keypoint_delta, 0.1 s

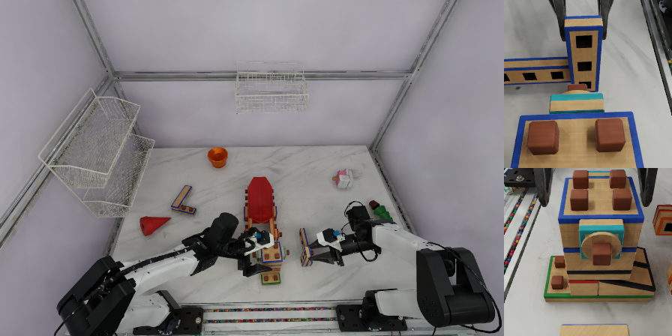R 191 767 297, -92 38 -8, -8 1 100, 31. L 50 756 289, 87 49 5, 5 0 -100, 87. Camera 878, 0 76 65, 100 0 0

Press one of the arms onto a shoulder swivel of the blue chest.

R501498502496500531501500470 L499503500498501545499502461
